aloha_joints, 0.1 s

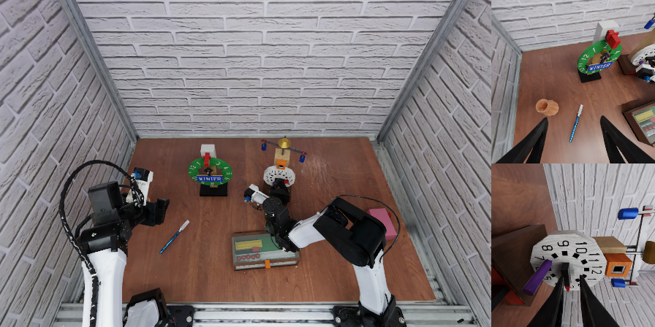R joints 47 119 50 58 56 -77, 414 -69 117, 98 -18 -12, 10 -8 99, 22. L joints 18 49 50 -43 23 18, 272 319 239, 76 -17 -63, -21 -98 2, 73. Camera -108 50 896, 62 0 -79, 0 -100 0
[0.308, 0.862, 0.877, -0.755, 0.404, 0.322, 0.77, 0.822, 2.080, 0.866, 1.014, 0.983, -1.341, 0.23]

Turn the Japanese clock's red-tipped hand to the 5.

[0.308, 0.862, 0.877, -0.755, 0.404, 0.322, 0.77, 0.810, 2.121, 0.900, 1.017, 0.962, -1.357, 0.17]
